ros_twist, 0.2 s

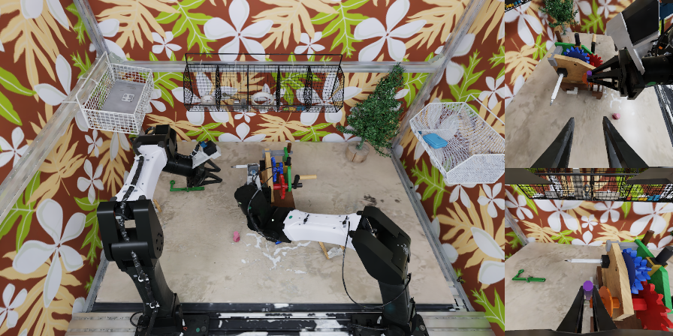R 394 81 192, 96 8 -26, 8 -100 1, 11. L 384 190 235, 15 -82 -56, -98 -17 -2, 36. Camera -125 85 874, 64 -1 -77, -1 -100 0

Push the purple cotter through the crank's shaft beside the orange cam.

right_twist: {linear: {x: 0.000, y: 0.000, z: 0.000}, angular: {x: 0.00, y: 0.00, z: 0.00}}
right_gripper: {position: 0.000}
left_twist: {linear: {x: 0.000, y: 0.000, z: 0.000}, angular: {x: 0.00, y: 0.00, z: 0.00}}
left_gripper: {position: 0.036}
